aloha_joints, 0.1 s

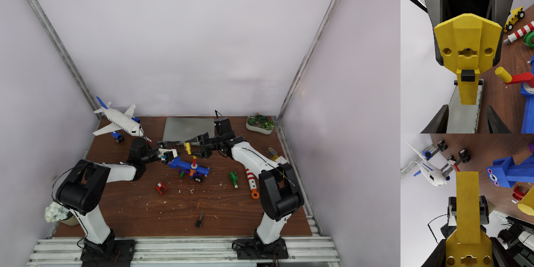R joints 21 100 72 -12 -52 97, 364 -14 205, 14 90 -40, -68 -21 -71, 50. L joints -20 105 46 48 45 53, 389 39 166, 42 -90 -11, -66 -22 -71, 47. Camera -120 -53 896, 63 -1 -78, -1 -100 1
[-0.350, 1.825, 0.801, 0.842, 0.784, 0.931, 0.49, 0.372, 1.743, 1.251, -0.206, -0.915, 1.685, 0.53]

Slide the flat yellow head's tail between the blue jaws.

[-0.376, 1.849, 0.836, 0.817, 0.751, 0.927, 0.48, 0.372, 1.743, 1.251, -0.206, -0.915, 1.685, 0.38]
